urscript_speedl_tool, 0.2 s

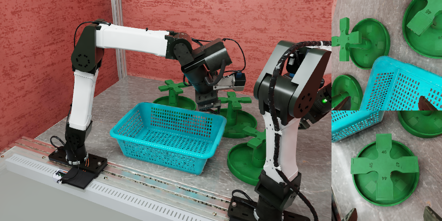R 356 418 679, -41 81 43, 73 1 68, 74. L 153 403 779, 47 78 41, -3 48 -87, 75. Camera 618, 0 49 87, 100 1 0

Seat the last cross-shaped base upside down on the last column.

speedl(in_tool([0.000, 0.000, 0.000, 0.00, 0.00, 0.00]), a=5) # right
rq_move(57) # right
speedl(in_tool([0.002, -0.004, -0.001, 0.00, 0.00, 0.00]), a=5) # left
rq_move(58) # left
